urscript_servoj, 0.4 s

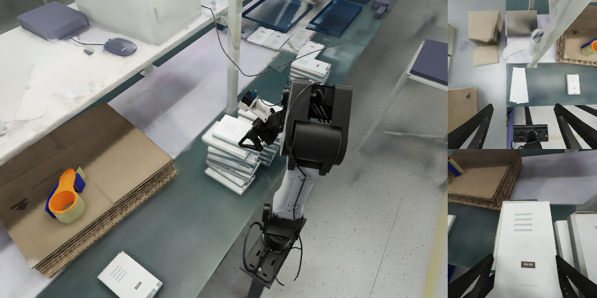R joints -67 88 51 -44 -44 -68, 215 -525 198, 68 16 -71, 11 -99 -12, 93. L joints 13 76 98 -83 7 12, 275 357 422, 50 -2 -87, -2 -100 1, 95. Camera -44 -4 834, 35 -53 -77, -82 -57 1
servoj([-1.1745, 1.5424, 0.8945, -0.7598, -0.7611, -1.1788]) # right
rq_move(3) # right
servoj([0.2297, 1.3258, 1.7163, -1.4554, 0.1298, 0.2092]) # left
rq_move(0) # left

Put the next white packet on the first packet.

servoj([-1.1470, 1.4710, 0.7933, -0.5850, -0.7021, -1.1518]) # right
rq_move(0) # right
